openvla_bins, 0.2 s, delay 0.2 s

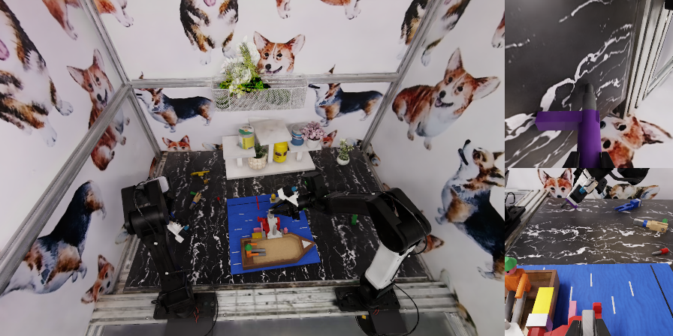R 81 162 829, -95 28 13, -12 -73 67, 8. L -369 291 822, -25 97 5, -2 5 -100, 15. Camera 863, -2 -66 -75

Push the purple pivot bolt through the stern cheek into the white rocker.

128 128 128 128 128 128 0 128 119 118 148 125 120 0
